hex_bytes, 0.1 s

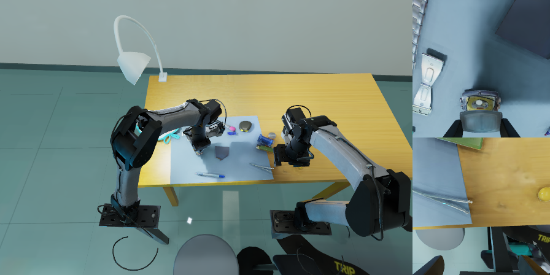R 298 769 338, -1 100 -1, 100 1 -3, 69. L -29 832 440, -2 100 -1, 46 0 -89, 37. Camera 873, 1 86 50, 100 -1 0

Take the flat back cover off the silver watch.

8008008008008008003D77EB802802800800800A30
